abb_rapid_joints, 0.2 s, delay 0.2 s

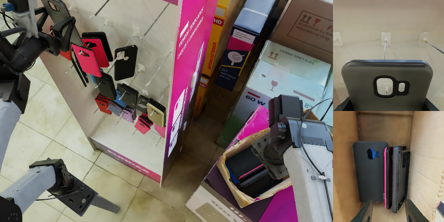R joints 25 111 102 -77 11 54, 359 -175 144, 14 -14 -98, -49 -87 6, 45. L joints 39 57 48 9 33 1, 326 453 356, 100 9 -1, 9 -100 -1, 77. Camera 65 -33 809, 37 24 -90, 54 -84 0
T_ROB_R: MoveAbsJ [25.5,110.9,101.9,-77.0,10.5,53.7], vmax, fine, tool0;
T_ROB_R: g_MoveTo 44.9;
T_ROB_L: MoveAbsJ [38.7,57.2,47.8,8.9,33.4,0.6], vmax, fine, tool0;
T_ROB_L: g_MoveTo 76.7;

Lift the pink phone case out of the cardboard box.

T_ROB_R: MoveAbsJ [25.2,111.6,102.7,-77.5,11.5,54.5], vmax, fine, tool0;
T_ROB_R: g_MoveTo 45.0;
T_ROB_L: MoveAbsJ [38.7,57.2,48.3,8.9,33.0,0.9], vmax, fine, tool0;
T_ROB_L: g_MoveTo 61.4;
